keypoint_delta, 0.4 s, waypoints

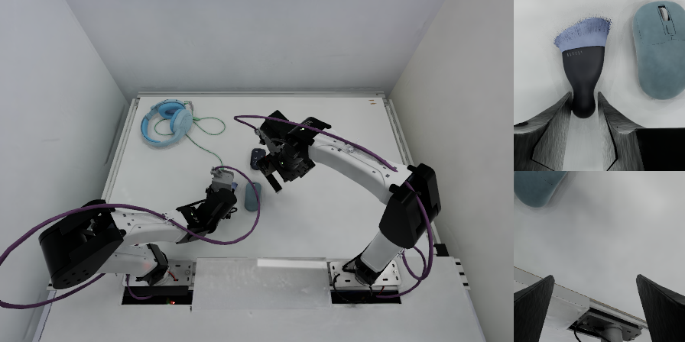R 92 698 354, -12 97 19, 82 -1 58, 87. L -110 814 339, 16 61 78, 97 3 -23, 25. Camera 856, 0 87 49, 100 0 0

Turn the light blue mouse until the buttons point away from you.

R499502502497500496504500502 L499499501476500507525502495
